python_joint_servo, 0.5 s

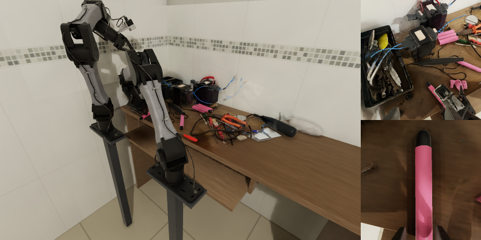R joints 72 129 100 -45 25 54, 215 217 33, 46 10 -88, 24 -97 1, 32. L joints 45 75 98 -92 47 62, 244 307 346, 69 -33 -65, -43 -90 1, 47. Camera -314 -545 490, 64 59 -49, 68 -74 0
right.servo_j([1.256, 2.260, 1.750, -0.777, 0.430, 0.948])
right.gripper.move(0.032)
left.servo_j([0.791, 1.306, 1.712, -1.598, 0.816, 1.076])
left.gripper.move(0.047)

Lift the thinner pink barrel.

right.servo_j([1.246, 2.279, 1.704, -0.701, 0.432, 0.926])
right.gripper.move(0.031)
left.gripper.move(0.046)
